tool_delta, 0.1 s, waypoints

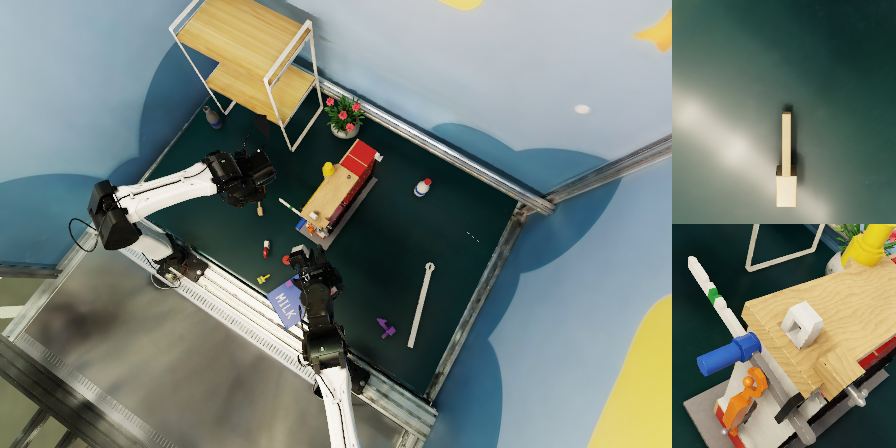R -47 782 94, -10 43 90, 92 -31 25, 19. L -251 908 282, -2 99 10, 98 0 17, 28. Camera 1007, 1 98 21, 100 -1 0

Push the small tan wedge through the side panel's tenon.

R501500499500500499499 L498504505498517495499
